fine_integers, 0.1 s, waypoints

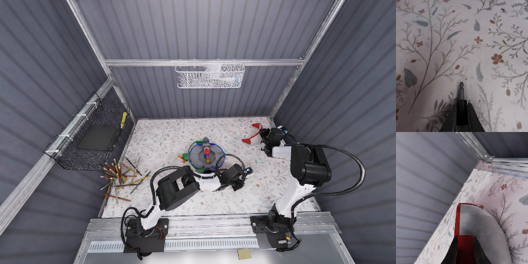R 522 -413 93, 91 -25 -35, -42 -54 -73, 16. L 215 -204 14, 22 -72 -66, -96 -30 1, 11. Camera -59 56 792, 64 -1 -77, -2 -100 -1
52220,-41346,9327,-19466,12689,-15399,1570,21549,-20432,1423,20019,-14704,8984,1140

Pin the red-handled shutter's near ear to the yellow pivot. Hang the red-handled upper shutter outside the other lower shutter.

49244,-39489,11821,-19383,12676,-15494,0,20741,-20085,6079,19784,-14517,9425,0
